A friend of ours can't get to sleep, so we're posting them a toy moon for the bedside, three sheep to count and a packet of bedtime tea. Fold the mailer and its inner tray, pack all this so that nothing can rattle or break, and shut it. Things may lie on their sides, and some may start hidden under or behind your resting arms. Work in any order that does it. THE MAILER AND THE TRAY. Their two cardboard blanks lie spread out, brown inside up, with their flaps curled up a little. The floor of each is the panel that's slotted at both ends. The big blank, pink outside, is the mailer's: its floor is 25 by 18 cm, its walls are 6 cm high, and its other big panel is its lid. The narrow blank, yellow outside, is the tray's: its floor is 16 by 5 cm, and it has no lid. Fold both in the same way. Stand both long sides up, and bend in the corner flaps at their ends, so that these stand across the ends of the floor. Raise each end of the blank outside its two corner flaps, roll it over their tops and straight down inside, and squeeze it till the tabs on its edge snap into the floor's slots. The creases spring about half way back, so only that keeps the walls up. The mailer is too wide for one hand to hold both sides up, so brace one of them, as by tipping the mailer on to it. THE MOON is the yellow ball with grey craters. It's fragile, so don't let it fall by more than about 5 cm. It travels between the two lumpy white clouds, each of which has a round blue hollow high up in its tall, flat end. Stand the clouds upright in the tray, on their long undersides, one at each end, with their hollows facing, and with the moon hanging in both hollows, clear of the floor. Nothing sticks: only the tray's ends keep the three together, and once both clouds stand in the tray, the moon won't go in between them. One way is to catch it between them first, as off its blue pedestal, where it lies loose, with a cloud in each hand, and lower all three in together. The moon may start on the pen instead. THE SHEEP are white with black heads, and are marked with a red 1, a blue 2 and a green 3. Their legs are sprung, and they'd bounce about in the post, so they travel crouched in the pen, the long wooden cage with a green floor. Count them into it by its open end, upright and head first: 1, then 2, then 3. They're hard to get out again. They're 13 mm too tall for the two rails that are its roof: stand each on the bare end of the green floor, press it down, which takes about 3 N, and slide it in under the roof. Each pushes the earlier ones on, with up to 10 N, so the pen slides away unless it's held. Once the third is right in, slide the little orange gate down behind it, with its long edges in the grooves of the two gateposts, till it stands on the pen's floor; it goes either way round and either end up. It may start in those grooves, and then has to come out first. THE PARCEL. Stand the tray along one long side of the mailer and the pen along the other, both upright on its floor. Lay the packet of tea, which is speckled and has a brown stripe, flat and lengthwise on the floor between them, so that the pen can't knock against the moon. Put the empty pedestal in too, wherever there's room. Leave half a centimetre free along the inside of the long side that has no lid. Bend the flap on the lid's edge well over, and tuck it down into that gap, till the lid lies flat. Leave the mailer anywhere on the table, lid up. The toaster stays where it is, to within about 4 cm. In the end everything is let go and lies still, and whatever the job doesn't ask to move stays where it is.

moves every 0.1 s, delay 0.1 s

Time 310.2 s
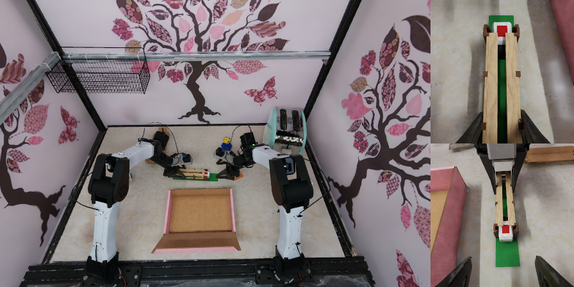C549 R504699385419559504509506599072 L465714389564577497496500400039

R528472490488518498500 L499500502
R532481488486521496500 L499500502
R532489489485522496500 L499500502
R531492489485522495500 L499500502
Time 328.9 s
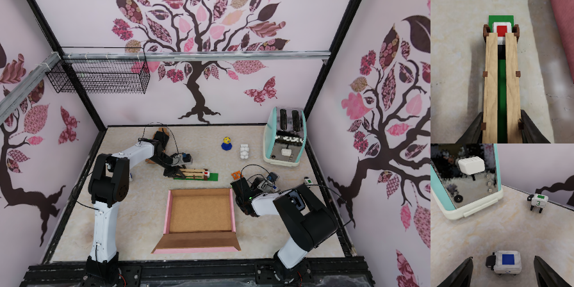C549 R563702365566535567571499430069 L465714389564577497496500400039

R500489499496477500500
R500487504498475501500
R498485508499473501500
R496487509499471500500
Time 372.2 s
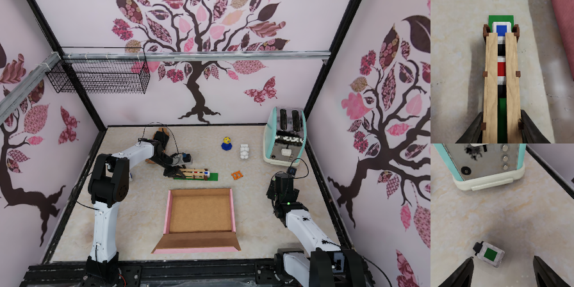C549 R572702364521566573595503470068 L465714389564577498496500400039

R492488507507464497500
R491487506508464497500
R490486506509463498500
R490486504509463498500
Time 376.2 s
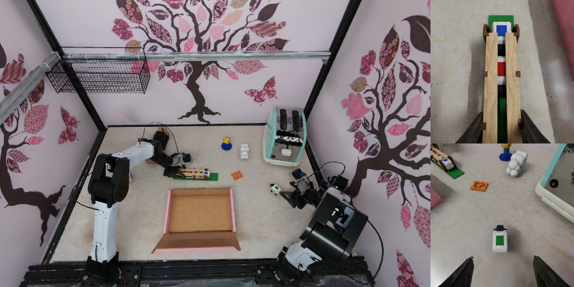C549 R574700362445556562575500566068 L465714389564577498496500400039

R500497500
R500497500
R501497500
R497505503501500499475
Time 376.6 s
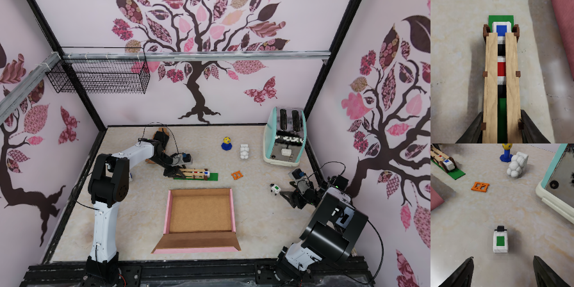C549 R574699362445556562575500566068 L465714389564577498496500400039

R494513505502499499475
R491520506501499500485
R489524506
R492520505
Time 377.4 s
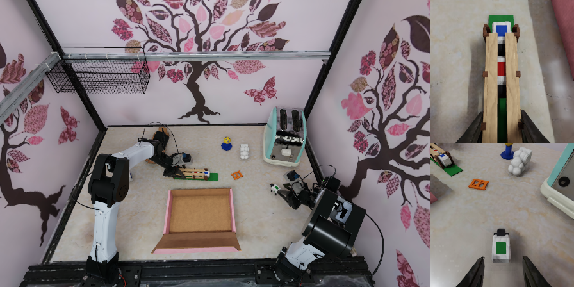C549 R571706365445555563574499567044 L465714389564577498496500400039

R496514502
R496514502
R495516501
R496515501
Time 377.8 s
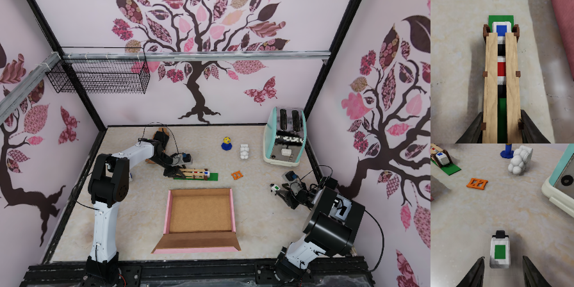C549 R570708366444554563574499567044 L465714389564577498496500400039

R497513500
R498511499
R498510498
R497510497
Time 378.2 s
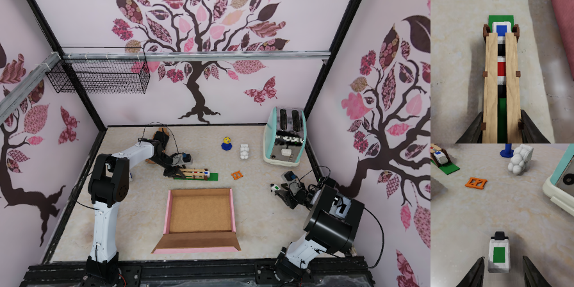C549 R570709367445554564574498567044 L465714389564577498496500400039

R497510497
R497510497497500500500
R497510497
R497510497
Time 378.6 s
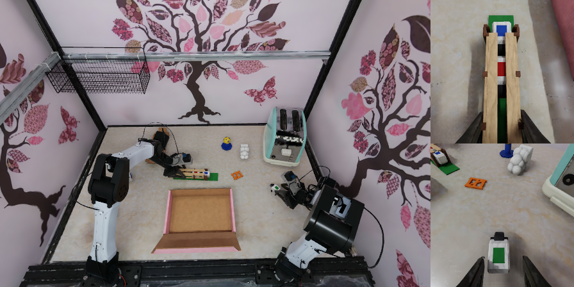C549 R570709367444554563574498567044 L465714389564577498496500400039

R497509497
R497509497
R498509497
R498509497
R498509497
R498508497
R498508497
R498508497
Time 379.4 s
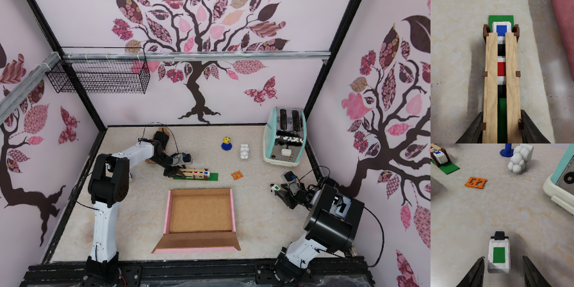C549 R570710367444554563574499567044 L465714389564577498496500400039

R498507497
R498507497
R498507497
R498507497
R498507497
R498507497
R498507497
R498506498
R500504499
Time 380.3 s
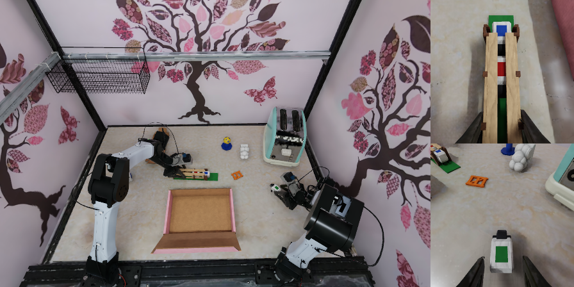C549 R569711366444555562574500567044 L465714389564577498496500400039

hold
hold
R501501500500501499467
R501501500500501499466
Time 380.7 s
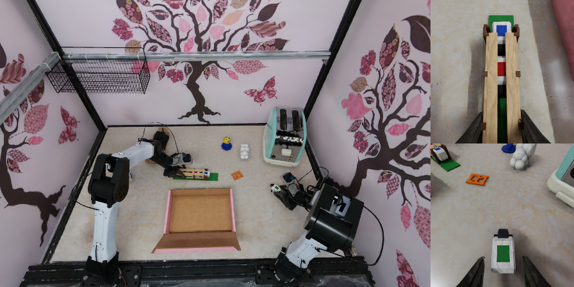C549 R569711366444555562574500567032 L465714389564577498496500400039

R500500500500501500478
R500500500500501500488
R500500500500501500488
R500500500500500500488
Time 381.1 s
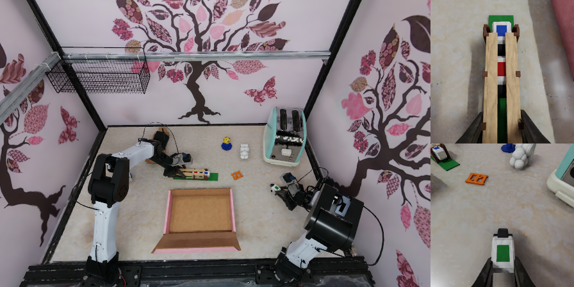C549 R569711366445555563575499567023 L465714389564577498496500400039

hold
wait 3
R498477498
R495455496
R486445498500497499490
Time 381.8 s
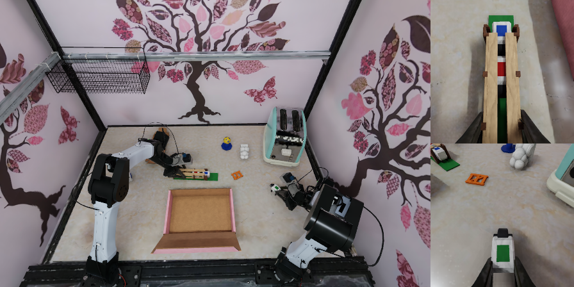C549 R569705366445555562574499567023 L465714389564577498496500400039

R476446502501494500490
R465470506497490502490
R460489508495488503490
R462497511496488502490
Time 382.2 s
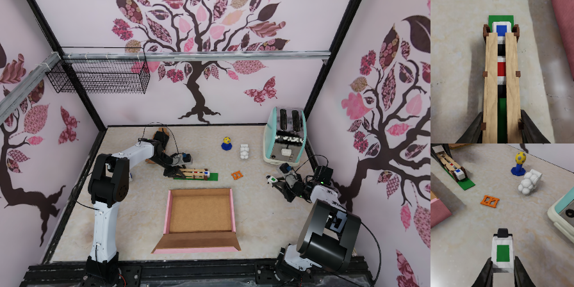C549 R559695368438555556566497575023 L465714389564577498496500400039

R464499515498488501490
R465498519500488500490
R466496522502488500490
R466495523503488500490
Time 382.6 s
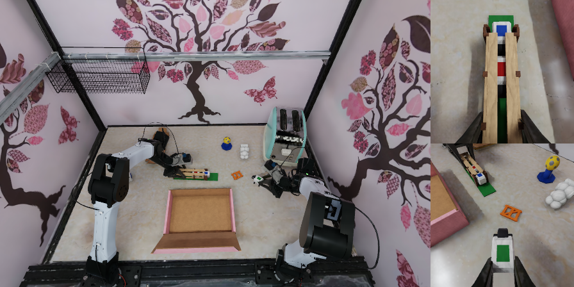C549 R545697371429556542552502585023 L465714389564577498496500400039

R465494524503488500490
R465494523503488500490
R464495523503487500490
R463496523503487500490
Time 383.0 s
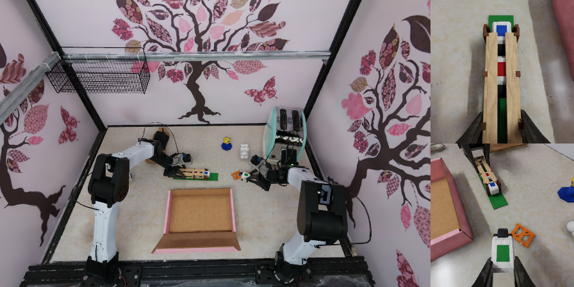C549 R532698376423556531538501592023 L465714389564577498496500400039

R464496522502487500490
R463497520502486500490
R462497518502485500490
R462498516502485501490
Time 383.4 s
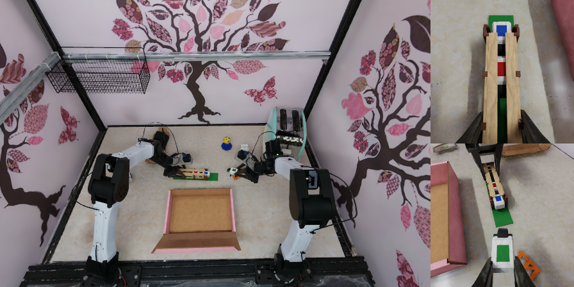C549 R520699383420556519523500597023 L465714389564577498496500400039

R463500514501484501490
R467501512500485501490
R476500508500488502490
R485505502500493502490
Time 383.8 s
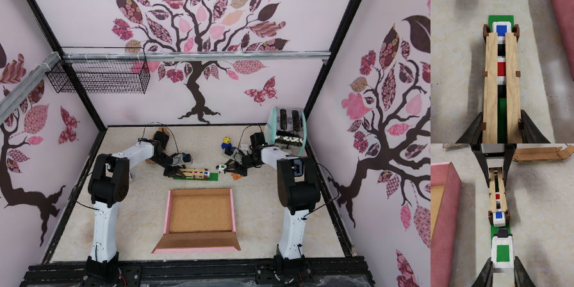C549 R508701388419558507508499600023 L465714389564577498496500400039

R491508499499496503490
R493510500500498503490
R494508501500498503490
R495507500500498503490
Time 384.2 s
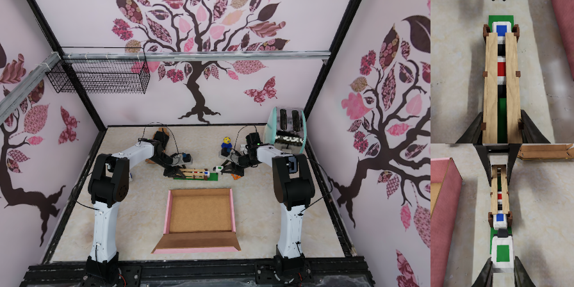C549 R507705388419558505506500600023 L465714389564577498496500400039

R496506500500499503490
R497507500501499503490
R497508499501499503490
R497508499500499503490
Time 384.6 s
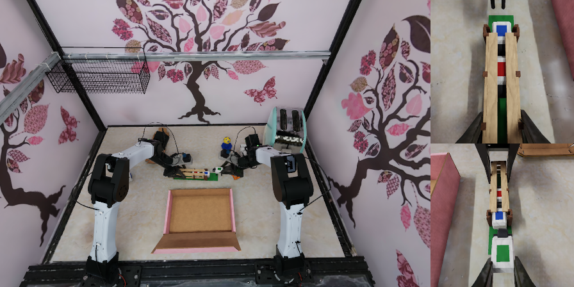C549 R507707388419558505506499600023 L465714389564577498496500400039

R497508500500499503490
R496505500500499503490
R497503499500499503490
R497500499500499503490
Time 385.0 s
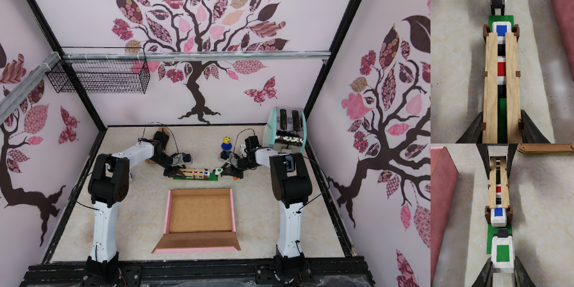C549 R507709389419558505506499600023 L465714389564577498496500400039

R497499498499499503490
R497499498499499503490
R497500498499499503490
R497499498499499503490
R497499498499499503490
R497499498499499503490
R497499498499499503490
R497499498499499503490
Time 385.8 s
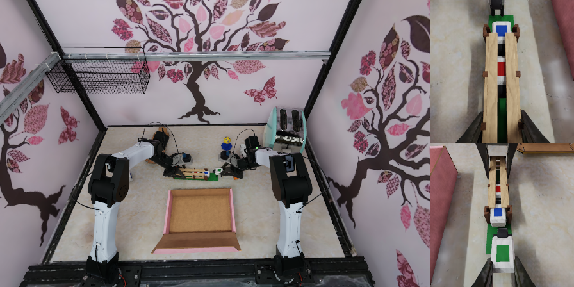C549 R507709389418557505506499600023 L465714389564577498496500400039

R497500498499499503490
R498500498
hold
hold
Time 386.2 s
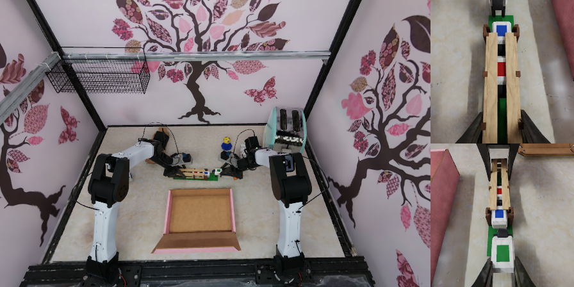C549 R506709388417556505505499600023 L465714389564577498496500400039

hold
hold
R500504498
R501508497
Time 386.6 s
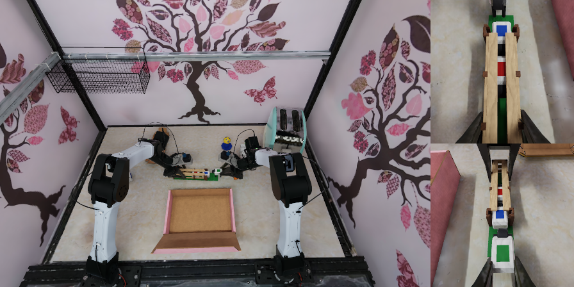C549 R506710388417555504505500600023 L465714389564577498496500400039

R502513497499500499490
R502515499499500498490
R503515500499501497490
R504517499498501496490
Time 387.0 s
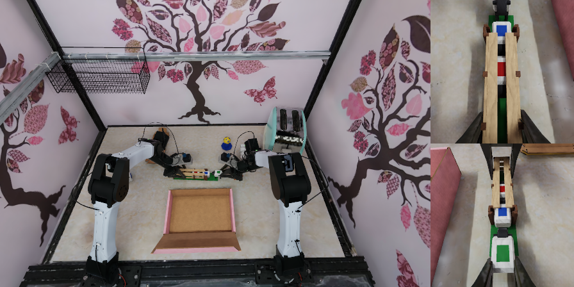C549 R506712387416555504505500600023 L465714389564577498496500400039

R505518498498501495490
R505518498498501495490
R506519497498502494490
R506520497497502494490
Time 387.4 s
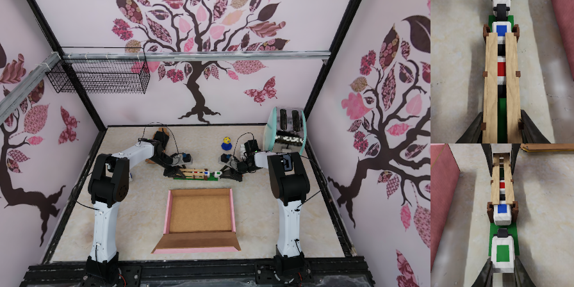C549 R506714387416555504505500600024 L465714389564577498496500400039

R507520497497502494490
R506518497497502494490
R506516497497502494490
R507515498497502494490
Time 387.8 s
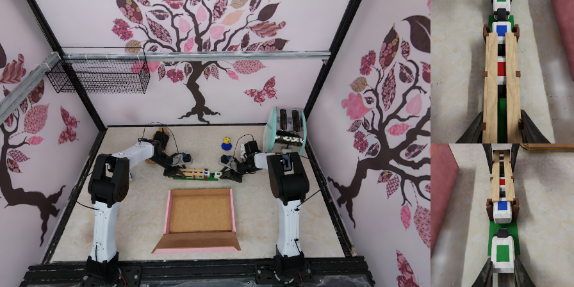C549 R506715387416555504505500600024 L465714389564577498496500400039

R507515497497502494490
R506514498497502494490
R506514498497502494490
R507514498497502494490
R506514498497502494490
R506514497497502494490
R507514498497502494490
R507514497497502494490
R506514497497502494490
R506514498497502494490
R507514498497502494490
R507514498497502494490
R506514498497502494490
R506514498497502494490
R506514498497502494490
R507514498497502494490
R507514498497502494490
R506514498497502494490
R504514499497502493490 L500500499
R502514501498502493490 L500501498
R497513501498502494490 L502500498499501499490
R492512500498501494490 L504499497
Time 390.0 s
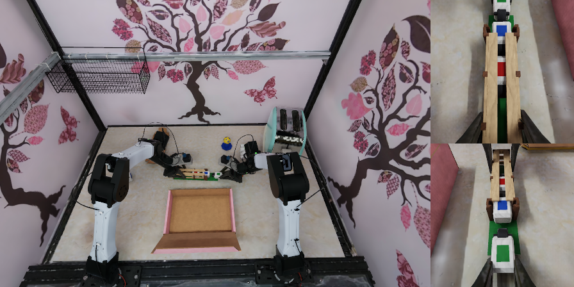C549 R505715387416555504505500600024 L465714389564577498496500400039

R489511499499500495490 L505498497499501498490
R488510499499500496490 L506497497500501497490
R488509500499500496490 L508496497500502496490
R485508499499500497490 L509496497500502496490
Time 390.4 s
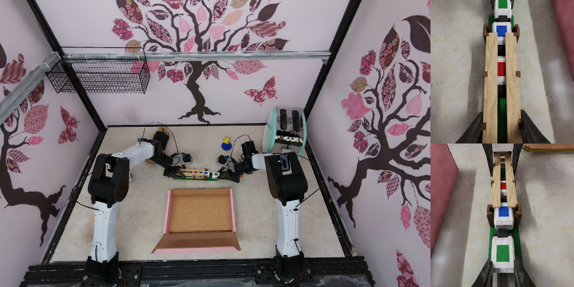C549 R503715387416555504505500600024 L465714389564577498496500400039

R481507499499499497490 L511495496499503495490
R477506498500498498490 L514494495499503494490
R475505498501497498490 L517493494499504494490
R474503498501497499490 L519493492499504493490
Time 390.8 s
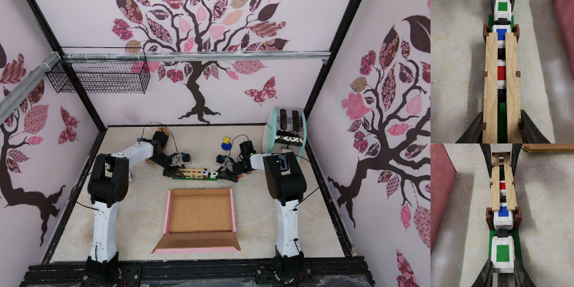C549 R500715387417555504504500600024 L464714389564577498497500400039

R479503500502498499490 L520493491499505493490
R482502503503499499490 L521493489498505493490
R483502503 L521493489498505493490
R482502502503499499490 L521493489498505493490
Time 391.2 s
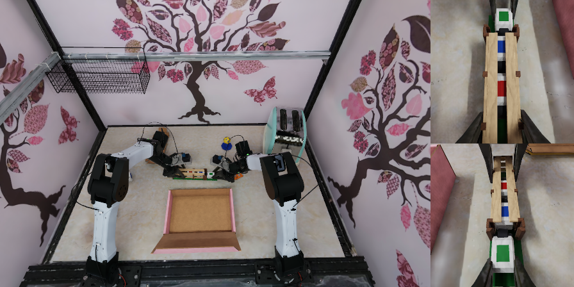C549 R497715388417555504504500600024 L464714389564577498497500400039

R479501500502498500490 L523492490499505492490
R477501497502497500490 L525490491499505491490
R477500495501496501490 L526489491499506491490
R476500493500495501490 L527489492500506490490
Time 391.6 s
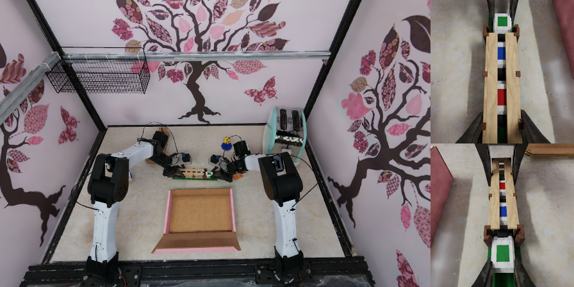C549 R494715388417555505504498600024 L464714389564577498497500400039

R477500492499495502490 L528488492500506490490
R478499491499495502490 L529487493501506489490
R479499489498495502490 L530486494501506489490
R477498488498495502490 L531486494501506488490
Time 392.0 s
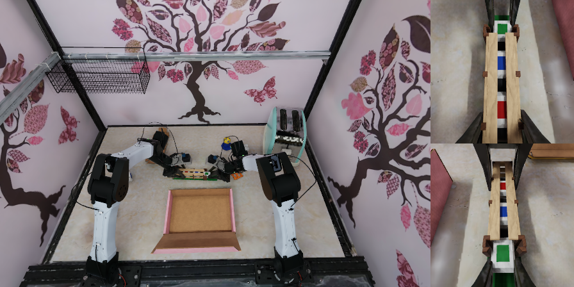C549 R492715388416555504504499600024 L465714389564577498497500400039

R477498488499494502490 L532485494501506488490
R479498488499494502490 L532485494501506488490
R481498489499495502490 L531485495501506488490
R481498489499495502490 L531485495501506488490
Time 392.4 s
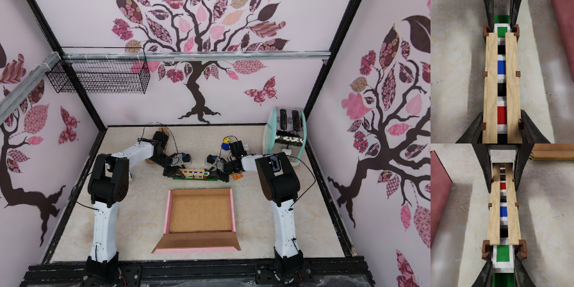C549 R491715388416555504504499600023 L465714389564577498496500400039

R481498489499495502490 L531485495501506488490
R481498489499494502490 L531485495501506488490
R481498489499494502490 L531485495501506488490
R481498489499494502490 L531485495501506488490
R481498489499494502490 L531485495501506488490
R489499493500497501514 L518491497501503493490
R495500497500498501510 L508496499500501497490
R499500499500500500507 L501500500500500500490
R499500498500500500506 L500500501
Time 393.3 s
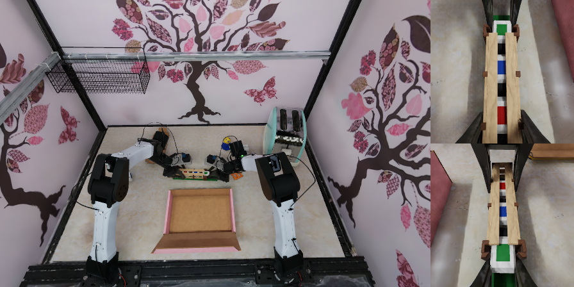C549 R491715388417555504504499600026 L465714389564577498496500400039

R499500498500499500506 L500500500
R498500498500499500506 L500500500
R499500498500499501505 L500500501
R500500498500499502505
R506499499500500507505
R510497499501500511500
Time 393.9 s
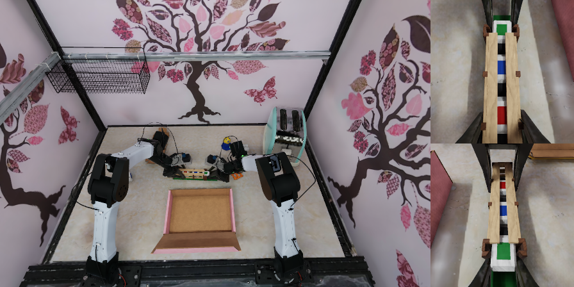C549 R492716387415553503504500600031 L465714389564577497496500400039

R512494502502500514500
R510493503501500512500
R508491504501500511500
R506489505502500511500
